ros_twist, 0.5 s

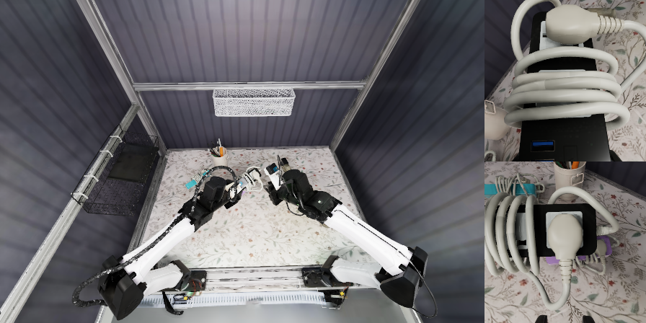R 296 -63 273, 65 49 -58, 61 -79 1, 23. L 307 70 245, 69 -51 -52, -73 -54 -42, 49. Camera -86 49 912, 63 -1 -78, -2 -100 -1

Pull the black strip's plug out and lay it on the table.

right_twist: {linear: {x: 0.042, y: 0.031, z: -0.033}, angular: {x: 0.01, y: -0.01, z: 0.01}}
right_gripper: {position: 0.022}
left_twist: {linear: {x: -0.001, y: -0.001, z: -0.001}, angular: {x: 0.00, y: 0.00, z: 0.00}}
left_gripper: {position: 0.007}
